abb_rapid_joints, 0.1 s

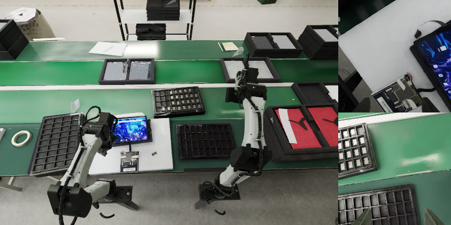R joints -11 95 110 -71 -2 -2, 395 -352 307, 55 -8 -83, -14 -99 0, 60. L joints -7 67 61 -77 -13 -69, 199 294 164, 14 20 -97, 88 -46 3, 57. Camera -146 -5 990, 55 -2 -83, -3 -100 1
T_ROB_R: MoveAbsJ [-10.8,95.3,110.4,-71.2,-1.6,-2.1], vmax, fine, tool0;
T_ROB_R: g_MoveTo 59.8;
T_ROB_L: MoveAbsJ [-6.8,67.4,61.0,-77.1,-12.8,-68.5], vmax, fine, tool0;
T_ROB_L: g_MoveTo 57.5;

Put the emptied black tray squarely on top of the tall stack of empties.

T_ROB_R: g_MoveTo 60.5;
T_ROB_L: MoveAbsJ [-17.3,71.3,63.4,-76.7,-15.0,-76.1], vmax, fine, tool0;
T_ROB_L: g_MoveTo 58.3;
